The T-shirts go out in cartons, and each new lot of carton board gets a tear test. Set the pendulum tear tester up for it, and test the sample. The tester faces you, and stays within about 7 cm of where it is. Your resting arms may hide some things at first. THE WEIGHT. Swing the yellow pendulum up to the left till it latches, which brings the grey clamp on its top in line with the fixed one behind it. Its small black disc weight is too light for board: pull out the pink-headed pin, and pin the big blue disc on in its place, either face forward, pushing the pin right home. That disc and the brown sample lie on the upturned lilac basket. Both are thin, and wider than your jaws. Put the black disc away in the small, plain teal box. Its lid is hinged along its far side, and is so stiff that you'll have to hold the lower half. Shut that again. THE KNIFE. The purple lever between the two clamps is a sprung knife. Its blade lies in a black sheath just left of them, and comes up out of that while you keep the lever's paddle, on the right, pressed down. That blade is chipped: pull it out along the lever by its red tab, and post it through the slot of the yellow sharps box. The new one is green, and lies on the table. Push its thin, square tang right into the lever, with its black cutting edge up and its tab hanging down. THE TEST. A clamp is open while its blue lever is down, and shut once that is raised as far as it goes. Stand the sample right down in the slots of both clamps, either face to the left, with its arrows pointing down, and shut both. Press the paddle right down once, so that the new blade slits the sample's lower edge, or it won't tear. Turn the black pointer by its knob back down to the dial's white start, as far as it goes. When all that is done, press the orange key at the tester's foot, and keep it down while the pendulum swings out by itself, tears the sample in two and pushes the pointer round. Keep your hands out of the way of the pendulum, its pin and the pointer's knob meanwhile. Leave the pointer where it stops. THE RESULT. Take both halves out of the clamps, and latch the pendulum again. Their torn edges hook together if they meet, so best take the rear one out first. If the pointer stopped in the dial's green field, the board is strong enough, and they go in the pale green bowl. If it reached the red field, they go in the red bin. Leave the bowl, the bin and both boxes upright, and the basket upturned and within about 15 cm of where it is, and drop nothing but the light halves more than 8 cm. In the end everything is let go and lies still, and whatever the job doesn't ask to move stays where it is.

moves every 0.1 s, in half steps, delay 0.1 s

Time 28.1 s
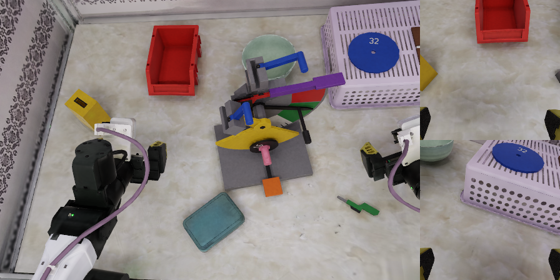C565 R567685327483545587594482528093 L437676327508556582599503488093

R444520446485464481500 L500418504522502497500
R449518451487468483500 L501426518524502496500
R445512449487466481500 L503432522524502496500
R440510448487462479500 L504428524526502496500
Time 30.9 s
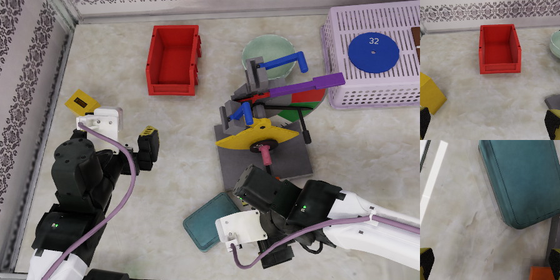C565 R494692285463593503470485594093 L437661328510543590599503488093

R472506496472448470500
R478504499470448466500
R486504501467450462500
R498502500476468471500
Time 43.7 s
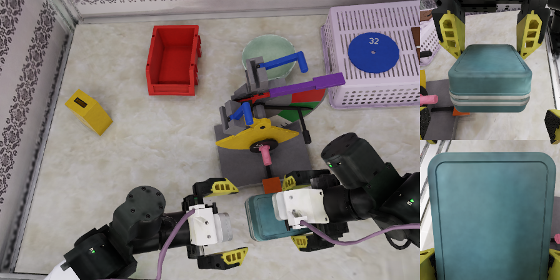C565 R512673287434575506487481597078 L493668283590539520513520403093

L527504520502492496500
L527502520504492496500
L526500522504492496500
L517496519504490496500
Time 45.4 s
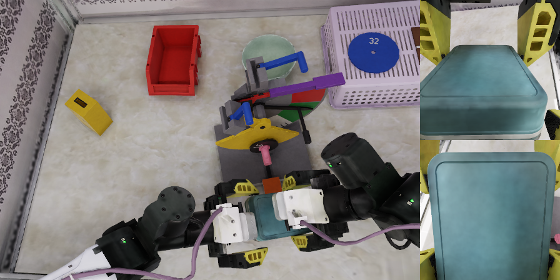C565 R512673287434575506487481597077 L501674283589542518511518402093

L498500506
L498500504
hold
hold
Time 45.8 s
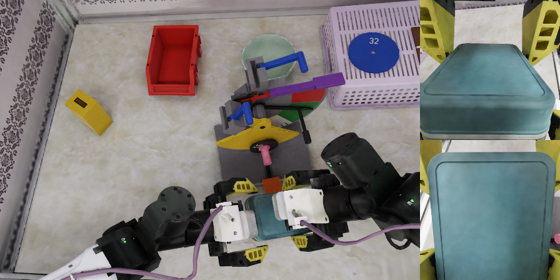C565 R512673287434575506487481597077 L501674284589542519513518402093

L500500502500500500475
L500500500500500500475
L500500500500500500487
L500500498500500500491
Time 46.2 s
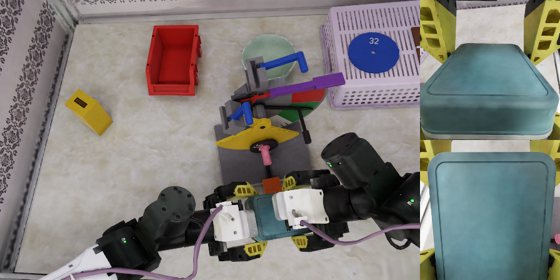C565 R512673287434575506487481597077 L501674284588542520513518403077

L500500500500500500491
L500500500500500500491
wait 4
R503502488490494497490 L500498500514508501490
R506502476480486495490 L502498498528516504490
R508500475476486496490 L500502498542522505490
R506504476472484496490 L498506498551528509490
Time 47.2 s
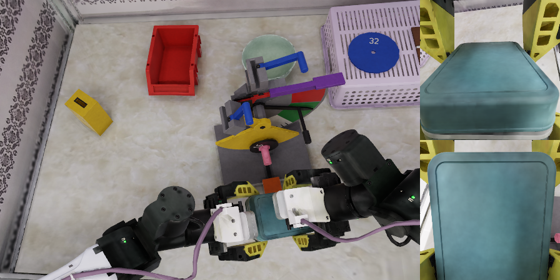C565 R513672287435576503486483598077 L501673285589541520511523403077

R505506478472486496490 L496508500555530510490
R505504478472486496490 L496508502557532510490
R504504476472486496490 L496508500557534510490
R506504476470486496490 L496510498557534510490
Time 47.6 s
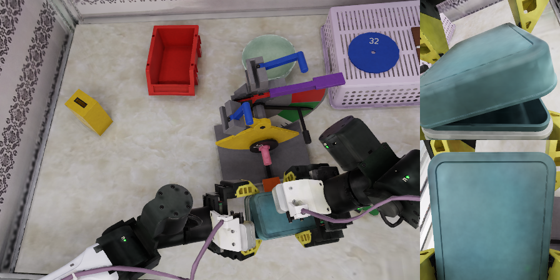C565 R513671287437577495481491598077 L500675286589541521501545411077

R506504476470488496490 L498510498555534510490
R506504474468488496490 L498510498555534510490
R506504474468488496490 L498508498555534510490
R504502474468488496490 L496508496553534513490
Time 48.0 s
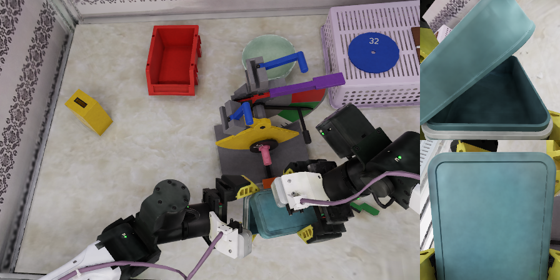C565 R514670288439578486477499597077 L499676289589541522489565424077

R506502474466488498490 L498510496553536513490
R506502474466488498490 L498510496553536513490
R503502482470492498490 L500510494549534513490
R499502488476496500490 L499508490541532511490
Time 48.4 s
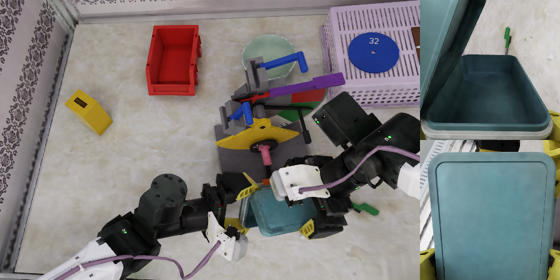C565 R514669289441578478473507596077 L498677292588540523479579443077

R497504492480498499490 L501506488535530510490
R498504498480500499490 L501508486529528508490
R498504498482500499490 L501510488516520507490
R498504494484502501490 L499512490506514506490
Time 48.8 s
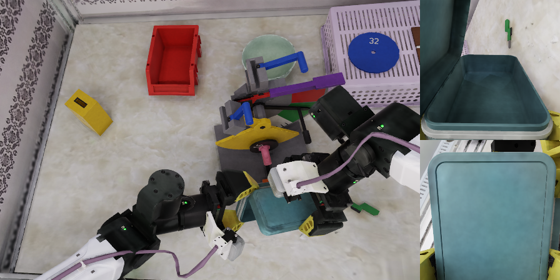C565 R513669289443577473470511595077 L497677294588540525473586458077

R499506492484504501490 L499512490500512506490
R499506492486504501490 L501512488500512506490
R497506492486504501490 L501512486500512506490
R497504490486504501490 L501512484500512506490
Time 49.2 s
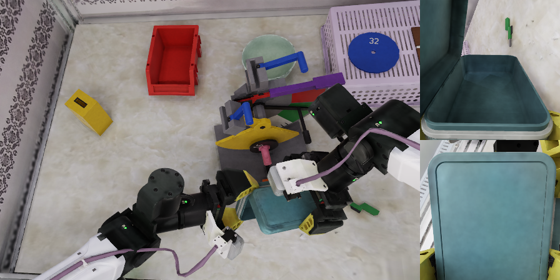C565 R514669289443578473470511595077 L497677294588540525472587459077

R497504492486504501490 L501510484500512506490
R497504492486504501490 L501510484500512506490
R497502492488504501490 L501508486500510506490
R498500496492502501490 L501506490500508504490
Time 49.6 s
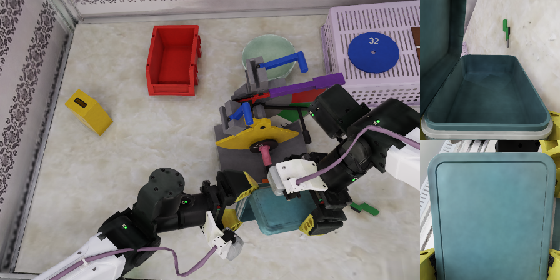C565 R514670289443576470470514594077 L497678294588541523471586458077

L501504492500506504490
L502502494
L502502496
hold
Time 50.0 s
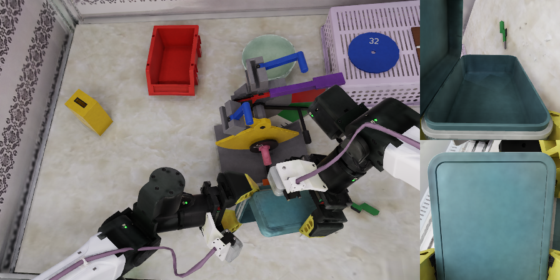C565 R514670288443575468471518594077 L497678293588541521469586460077

hold
L500502498498500500517
R498500504 L500502500498500500517
R498500506 L500500500500500500512
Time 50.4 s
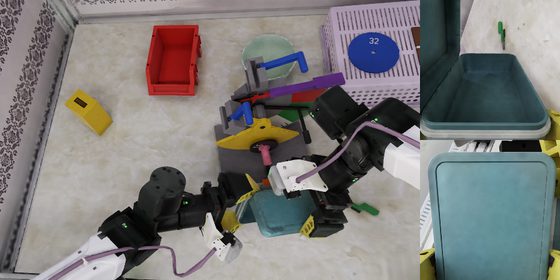C565 R514670287443575467473521594077 L497679293588543520467586460086

R498500506508496501490 L502490502
R498500506510496503490 L502490502
R498500506510496503490 L502490502
R498500506510496503490 L502490502
R498500506508496503490 L502490502
R498500506508496503490 L502490502
R498500506508496501490 L502490500
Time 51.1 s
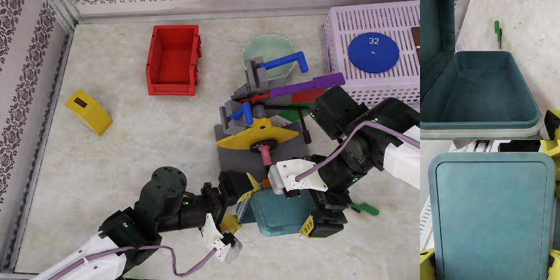C565 R514670287443575467474521594077 L496680293588544520467585459092

R498500504506498502490 L502490500
L502490500
L504492500
L504494498
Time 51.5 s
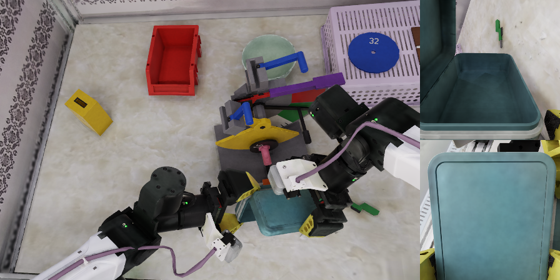C565 R514670288442575468472519594077 L496679293587544521467585460092

L504494498
L504494498
L504496498
L504496498
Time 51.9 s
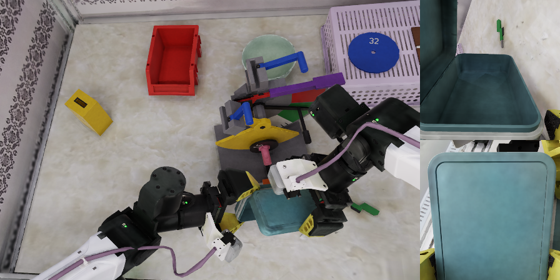C565 R514669288442575468472518594077 L496679293588543521468586459092

L502498498
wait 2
L480504477492508503500
L457510457486516505500
R500504498 L444518442481520509500
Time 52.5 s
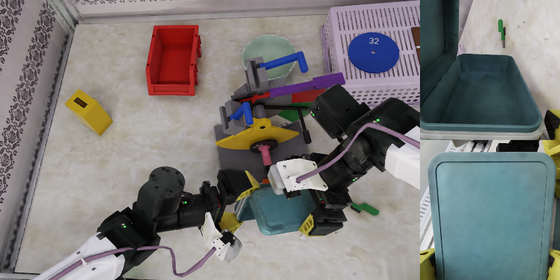C565 R513669289442575469472517594077 L495677293588542521469586460092

R504504496 L452512467480506503500
R505504492494500496490 L464508496480488499500
R517500487482512501490 L473502522481472491500
R529494482470522504490 L477498540483458487500
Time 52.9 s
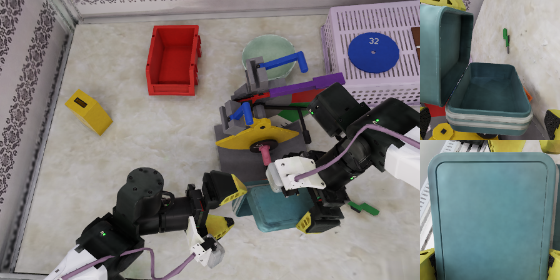C565 R512669290440575472472514595077 L491672290591537519472588461092

R547492477458532507490 L477504552479448483496
R554486470454536509490 L478508562477440483500
R558484466453538511490 L480508563475436480495
R558484464451536513490 L482508563474434478500
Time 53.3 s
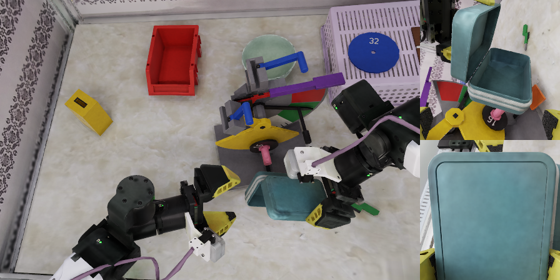C565 R520670293434571475489523597077 L491668293591528530488588453089

R556486464451536513490 L480510561474432476495
R554486462449536513490 L476508564474430474500
R550484465449536513490 L474510564476430473500
R548482465449536513490 L472512564476430473500
